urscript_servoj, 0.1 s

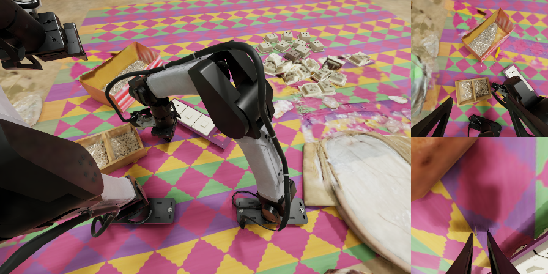R joints 52 124 91 -56 0 -31, 252 133 21, 1 2 -100, 99 -12 0, 21. L joints 29 76 99 -83 7 9, 252 314 329, 51 16 -85, 33 -94 2, 87. Camera -89 3 560, 53 -1 -85, 0 -100 1
servoj([0.9080, 2.1661, 1.5931, -0.9854, 0.0062, -0.5417]) # right
rq_move(197) # right
servoj([0.5132, 1.3205, 1.7324, -1.4403, 0.1138, 0.1512]) # left
rq_move(13) # left

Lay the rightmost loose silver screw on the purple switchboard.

servoj([0.9075, 2.1720, 1.5609, -0.9659, 0.0005, -0.5422]) # right
rq_move(193) # right
rq_move(11) # left
